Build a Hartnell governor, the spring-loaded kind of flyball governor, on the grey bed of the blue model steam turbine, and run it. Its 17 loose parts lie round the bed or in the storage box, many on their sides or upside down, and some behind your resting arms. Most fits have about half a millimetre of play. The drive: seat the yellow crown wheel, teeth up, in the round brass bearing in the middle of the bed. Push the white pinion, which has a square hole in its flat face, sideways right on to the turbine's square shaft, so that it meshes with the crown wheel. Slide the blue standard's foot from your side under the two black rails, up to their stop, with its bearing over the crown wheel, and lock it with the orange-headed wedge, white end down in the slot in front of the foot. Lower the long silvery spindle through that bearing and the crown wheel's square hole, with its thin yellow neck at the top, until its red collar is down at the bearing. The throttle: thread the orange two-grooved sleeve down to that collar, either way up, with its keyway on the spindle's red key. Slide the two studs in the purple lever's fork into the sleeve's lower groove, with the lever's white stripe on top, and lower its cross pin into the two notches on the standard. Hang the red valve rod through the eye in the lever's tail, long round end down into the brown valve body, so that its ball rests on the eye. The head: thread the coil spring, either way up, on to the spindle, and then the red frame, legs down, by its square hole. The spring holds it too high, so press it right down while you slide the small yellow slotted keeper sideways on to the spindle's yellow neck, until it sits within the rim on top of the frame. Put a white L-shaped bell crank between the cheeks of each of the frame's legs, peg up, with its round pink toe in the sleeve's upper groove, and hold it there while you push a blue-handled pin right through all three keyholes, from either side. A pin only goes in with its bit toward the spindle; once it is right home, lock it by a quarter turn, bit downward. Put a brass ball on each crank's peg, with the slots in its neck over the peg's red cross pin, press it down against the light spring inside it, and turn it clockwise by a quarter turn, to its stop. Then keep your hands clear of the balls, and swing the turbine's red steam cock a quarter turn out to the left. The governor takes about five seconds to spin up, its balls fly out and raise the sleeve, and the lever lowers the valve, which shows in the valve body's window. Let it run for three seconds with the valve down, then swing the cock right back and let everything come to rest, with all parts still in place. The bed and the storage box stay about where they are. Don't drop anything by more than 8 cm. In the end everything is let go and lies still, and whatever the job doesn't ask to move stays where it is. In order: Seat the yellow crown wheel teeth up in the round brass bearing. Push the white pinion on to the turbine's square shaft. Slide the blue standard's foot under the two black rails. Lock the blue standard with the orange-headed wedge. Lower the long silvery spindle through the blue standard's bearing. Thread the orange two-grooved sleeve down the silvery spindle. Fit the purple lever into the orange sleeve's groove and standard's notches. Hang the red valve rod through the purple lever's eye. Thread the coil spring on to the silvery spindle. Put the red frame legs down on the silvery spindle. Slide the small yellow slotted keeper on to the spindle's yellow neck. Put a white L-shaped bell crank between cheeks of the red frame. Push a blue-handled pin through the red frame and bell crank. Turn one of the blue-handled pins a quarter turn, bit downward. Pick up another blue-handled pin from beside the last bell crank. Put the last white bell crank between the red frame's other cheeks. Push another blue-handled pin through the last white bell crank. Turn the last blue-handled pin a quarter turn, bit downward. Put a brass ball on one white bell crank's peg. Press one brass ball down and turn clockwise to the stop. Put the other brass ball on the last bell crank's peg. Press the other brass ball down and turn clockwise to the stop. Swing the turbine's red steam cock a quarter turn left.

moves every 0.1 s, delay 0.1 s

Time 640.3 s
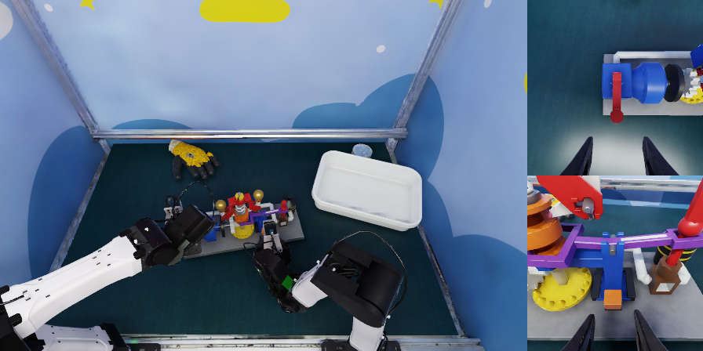C550 R503707363483535592598500518034 L447683347490583555598499519046

R494500511504499501500
R492498512505498502500
R491496510504498502500
R490495510504498502500
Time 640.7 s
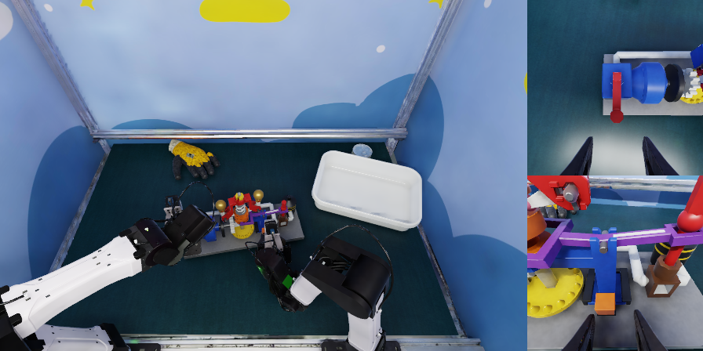C550 R504710365485534593599499517034 L447683347490583555598499519046

R489495510504497502500
R489497510504497503500
R490497511504498503500
R490497511503498503500
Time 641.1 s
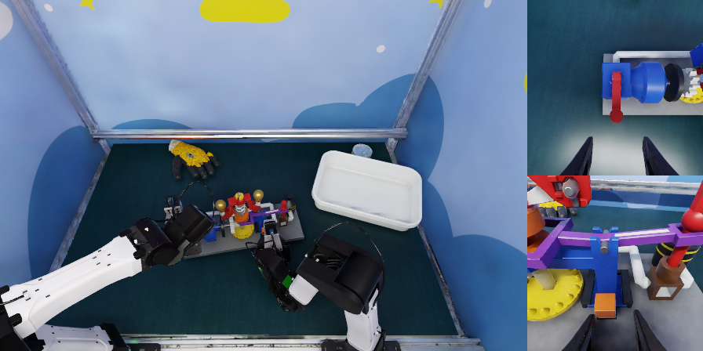C550 R504710366484532593598498517034 L447683347491583555598499519046

R492497509502498502500
R493496505502498502500
R493497503501497501500
R493498503
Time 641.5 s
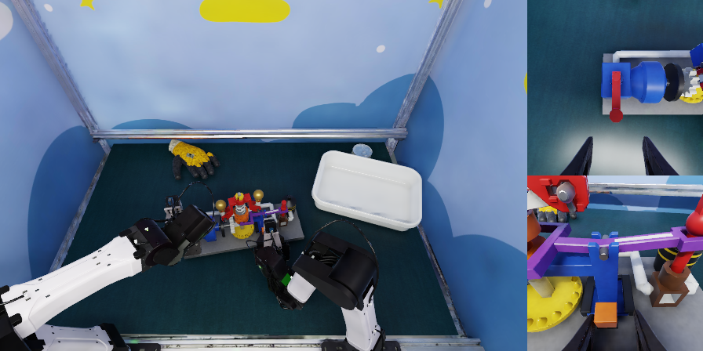C550 R503710368484530594599500517034 L447683347491583555598499518046

R493498503
R493498502
R495499501
R497500500
